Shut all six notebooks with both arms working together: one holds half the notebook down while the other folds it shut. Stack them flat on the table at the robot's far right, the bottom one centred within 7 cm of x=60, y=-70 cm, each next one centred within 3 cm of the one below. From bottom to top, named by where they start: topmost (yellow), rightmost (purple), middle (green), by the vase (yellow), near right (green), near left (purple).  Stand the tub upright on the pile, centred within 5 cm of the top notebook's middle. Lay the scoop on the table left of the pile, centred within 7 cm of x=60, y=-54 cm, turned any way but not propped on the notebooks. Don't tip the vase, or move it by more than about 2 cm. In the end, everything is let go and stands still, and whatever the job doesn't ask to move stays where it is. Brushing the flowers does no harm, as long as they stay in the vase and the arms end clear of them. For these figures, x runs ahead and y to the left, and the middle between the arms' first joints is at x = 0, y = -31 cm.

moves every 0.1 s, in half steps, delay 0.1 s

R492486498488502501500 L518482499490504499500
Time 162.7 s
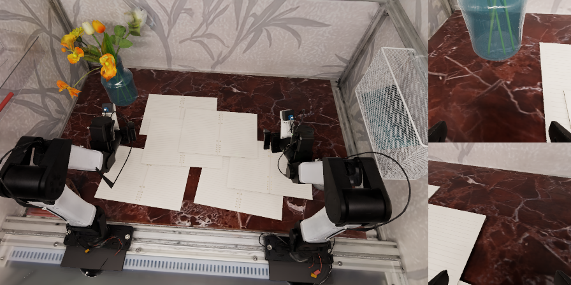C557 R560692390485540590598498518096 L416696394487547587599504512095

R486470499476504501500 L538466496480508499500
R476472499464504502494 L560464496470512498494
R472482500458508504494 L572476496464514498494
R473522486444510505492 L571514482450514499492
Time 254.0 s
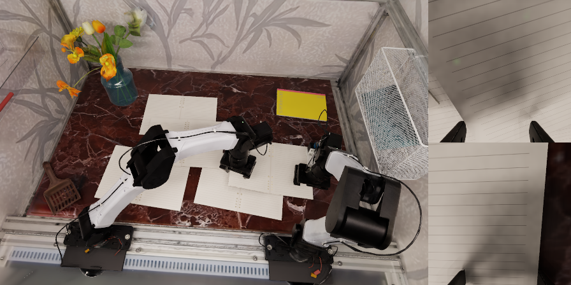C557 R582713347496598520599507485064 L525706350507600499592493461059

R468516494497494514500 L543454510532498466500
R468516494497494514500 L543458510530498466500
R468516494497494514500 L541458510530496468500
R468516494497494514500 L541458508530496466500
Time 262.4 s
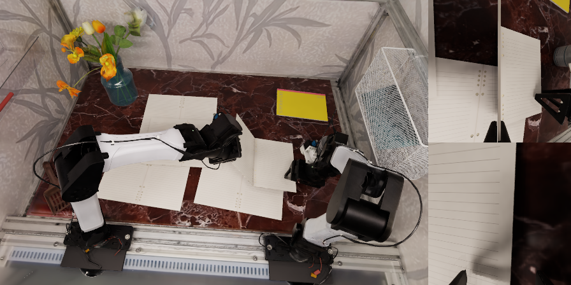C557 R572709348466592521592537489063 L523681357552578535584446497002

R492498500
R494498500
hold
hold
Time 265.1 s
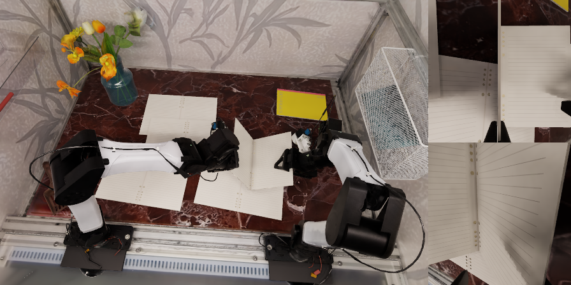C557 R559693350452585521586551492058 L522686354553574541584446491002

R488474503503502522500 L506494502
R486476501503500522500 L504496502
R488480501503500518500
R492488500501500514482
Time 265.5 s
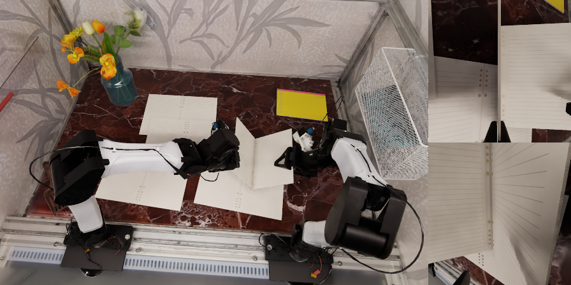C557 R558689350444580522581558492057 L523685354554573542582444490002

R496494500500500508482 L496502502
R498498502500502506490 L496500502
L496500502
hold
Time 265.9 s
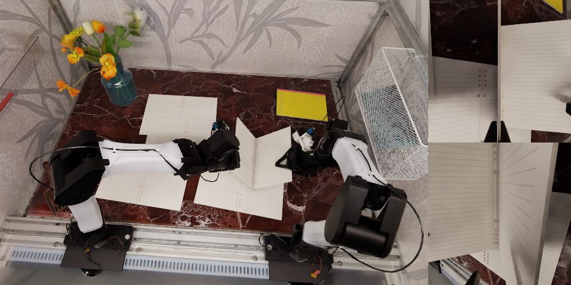C557 R557688350441578522579561492039 L523685354554572542582444490002

hold
hold
hold
L498504500
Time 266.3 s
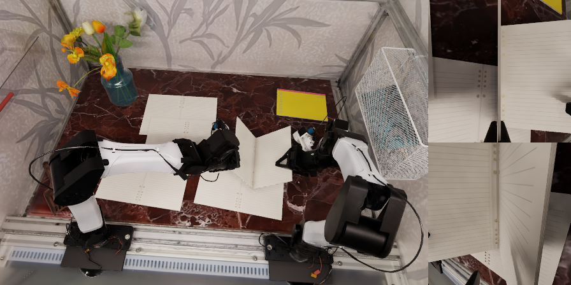C557 R557688350441577523578562492039 L523685354555572543582444490002

L498504500
L498504500
L498504500
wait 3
R500500500500500500462
R500500500500500500462
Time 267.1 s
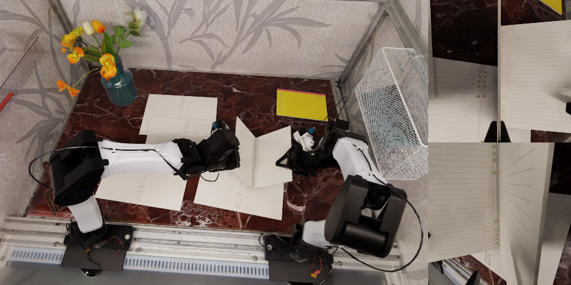C557 R557688350441577523578562492028 L523685354554572543582444490002

R500502498500500500484
hold
hold
hold
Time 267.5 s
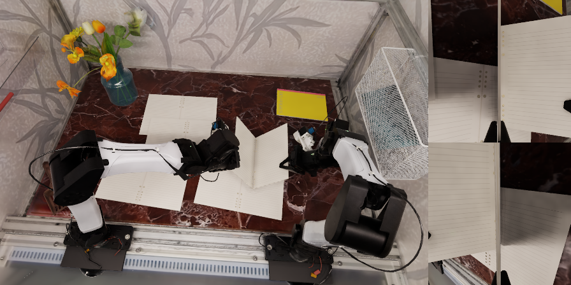C557 R557688350440577523577563492002 L523685354554572543582444490002

hold
hold
L500502500500500500516
L500502500500500500517
L500502500500500500513
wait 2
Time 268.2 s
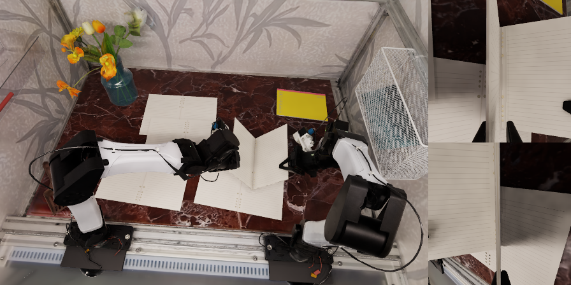C557 R557688350440577523577563491002 L523685354554572543582444490017

hold
L524484497500500500512
L548466493500500498512
L546468495500500498506
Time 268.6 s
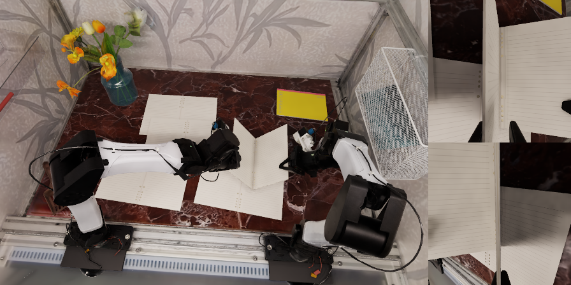C557 R557688350440577523577563491002 L524684354555572543582444490026

L558474493
L556490491494496502500
L544504493494496504500
R498496502 L551506489494496502506
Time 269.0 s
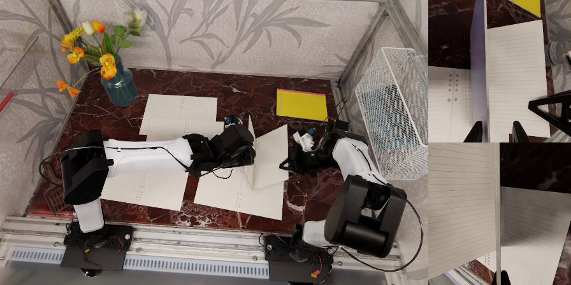C557 R557688350441577523578562491002 L534676353559568543579440487029

R500496502 L552508491494494502506
L550508493494494502500
R498496502 L546514491494496502500
R498496502 L536520492494494504500
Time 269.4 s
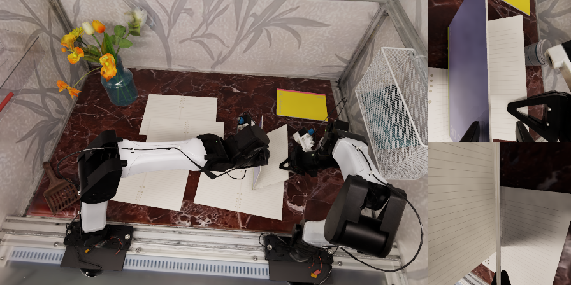C557 R557688350441577523578562491002 L543674352560567543578438487034

L536522496494494504500
L534524494494496504500
L526524494494496504500
L516522497494496504500
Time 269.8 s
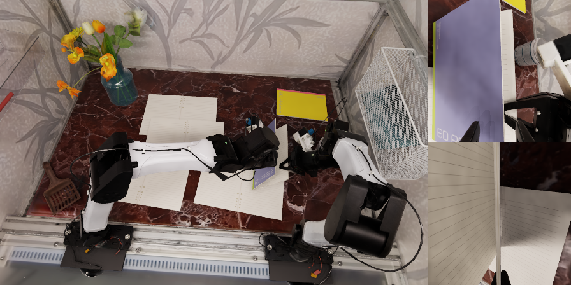C557 R557688350441577523578562491002 L549674351561567543577438488034

L514520497496496504500
L514520495496496506500
L518522495496496506500
L520524495496496506500
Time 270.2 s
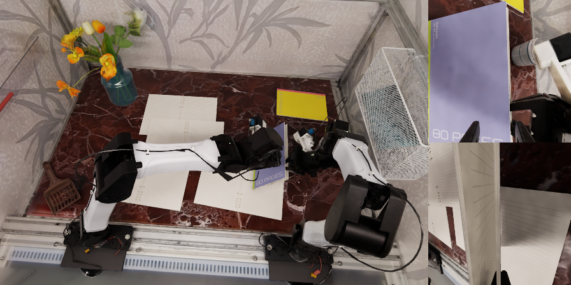C557 R557688350441577523578562491002 L551674351561566543577437488034

L516526495496496506500
L510524497494496506500
L504524498494496506500
L502522498496496506500
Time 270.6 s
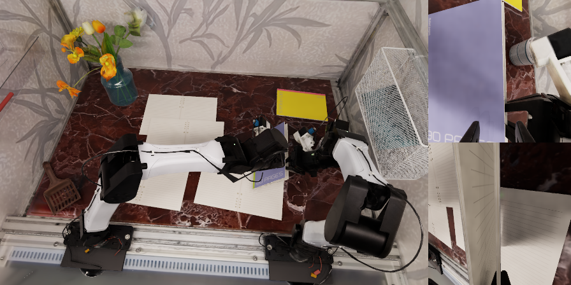C557 R557688350441577523578562491002 L554674351561567543577437488034

L502522498496498506500
L502522498496498506500
L502522498496498506500
L500520498496498504500
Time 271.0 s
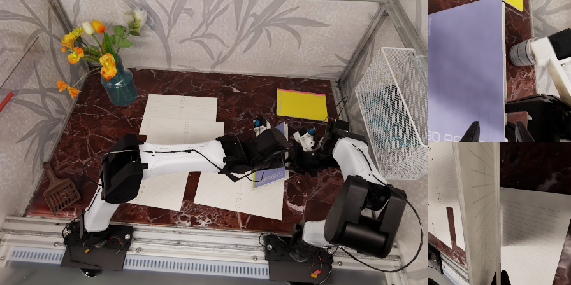C557 R557688350441577523578562491002 L554674351560567543577438489034

L498514496
L498506498
hold
hold
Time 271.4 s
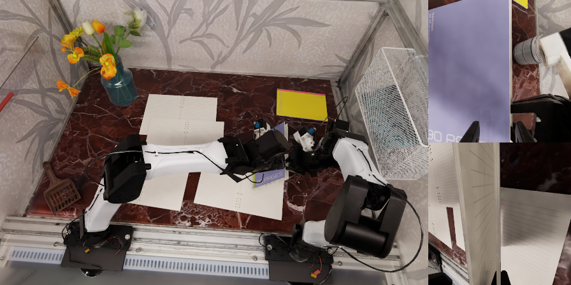C557 R557688350441577523578562491002 L554676351559569542578439490034

hold
R500500500500500500507 L472490502
L446476503
L420462505
R500498500 L412438509500502496500
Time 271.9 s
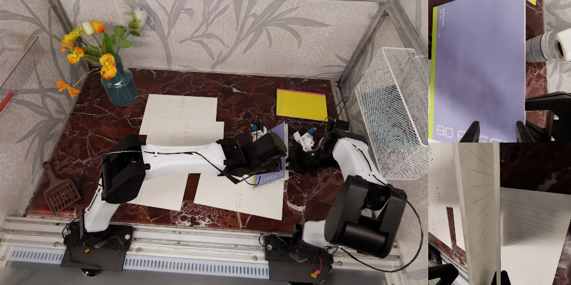C557 R557688350441577523578562491002 L550680349556572542581442491034

R500496500 L409428519500504494500
R500494500 L409444519498506498505
R502468504500502500500 L407476517494512506507
R502442508500504500500 L409500513493516510505
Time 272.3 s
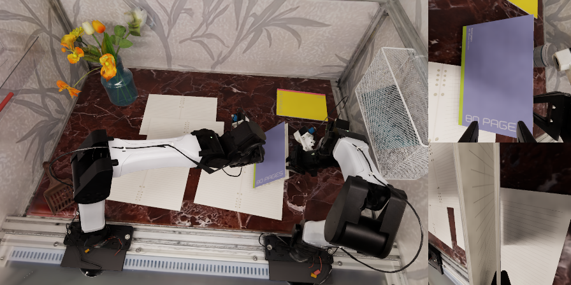C557 R557687350441577524578562491002 L536671353556571543580440493038

R505422512500506502500 L407510513491518513500
R507440524500516504500 L409512513489520513500
R510468531496526506500 L413510513489522513500
R512488541494532508500 L415512513489522513500
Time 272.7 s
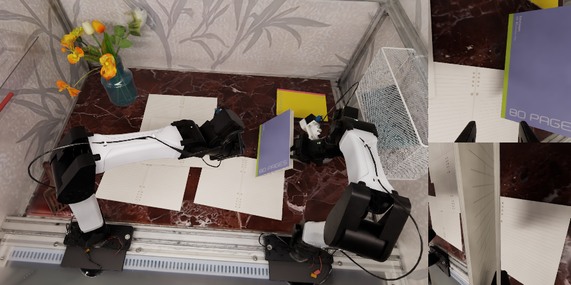C557 R558676355442576529577563490002 L522674358552577537584446493041

R517496555498536506500 L413516511489524513506
R522498569504538506500 L410518509487524515506
R525504577506538504500 L412518507487524513500
R527508581506538504500 L412516505487524513500
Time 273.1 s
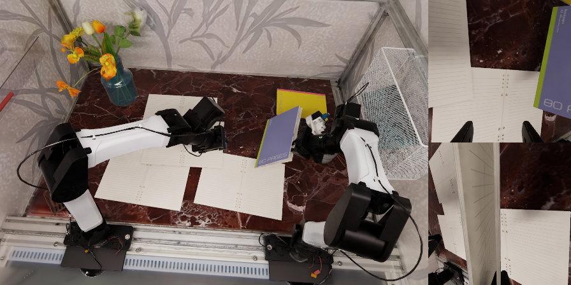C557 R560674360445575537572565476002 L508678364547583530588454492046

R527514581506540504500 L412518503487526513500
R527518581506540502500 L412518503487526513500
R529520580506540500500 L412518503487526513505
R533524578504540500500 L412520503485524513505
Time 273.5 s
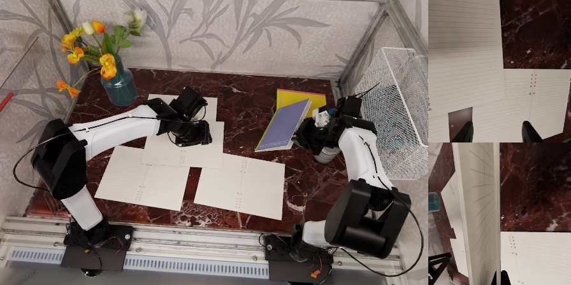C557 R563673370449571549564569466002 L495682369541588523591460489047

R535526578504542498500 L414522501485524513500
R535526578504542498500 L414526503485524513500
R535524580506542498500 L418528505483524513500
R537522582506544498500 L418530507483524513500
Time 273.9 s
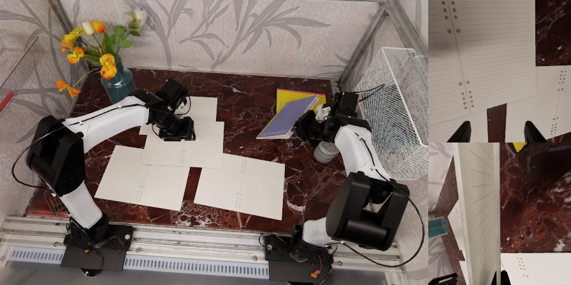C557 R566674380457570558556571456002 L480686373534593515594468486050

R537520582508544498500 L420526511483524511506
R539516582510544495500 L420520511485524511506
R539512584512544495500 L423518513485524511500
R541510586512546495500 L422520511485524511500
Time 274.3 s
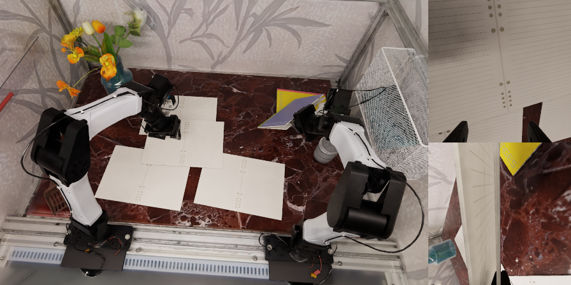C557 R568677389466569564545572447002 L467691377526596506595475482056

R543506588512546495500 L420522511485522511500
R543498592514548495500 L416524511485522513500
R546490595518548493500 L418532511487520513506
R548488597520550493500 L422540511487520513506
